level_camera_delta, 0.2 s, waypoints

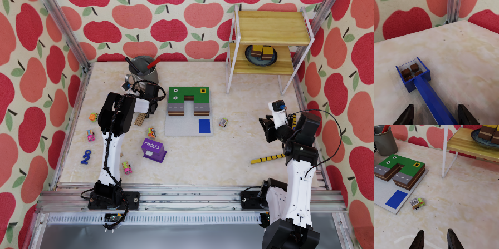R 285 753 437, -37 47 80, 91 0 41, 27. L -322 948 684, -79 34 51, 54 0 84, 52. Camera 968, -1 87 48, 100 1 0

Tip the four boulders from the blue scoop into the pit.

R500500500500500500501 L499500499500500500494
